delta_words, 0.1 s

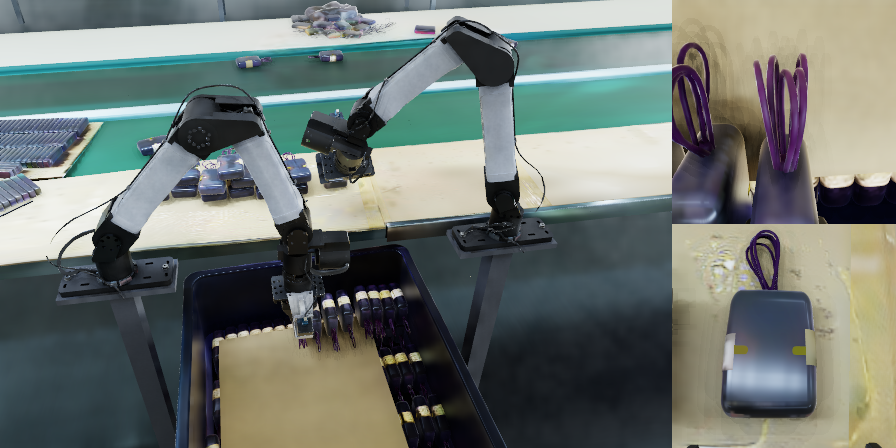R 15 640 1059, -11 73 67, 98 -4 21, 75. L -77 830 797, -3 100 5, -99 -2 -17, 25. Camera 697, 0 60 80, 100 0 0

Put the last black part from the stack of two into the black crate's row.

R left 10 up 4 away 1 tipaway 1 tipleft 2 close 1 L right 0 tipaway 0 close 11
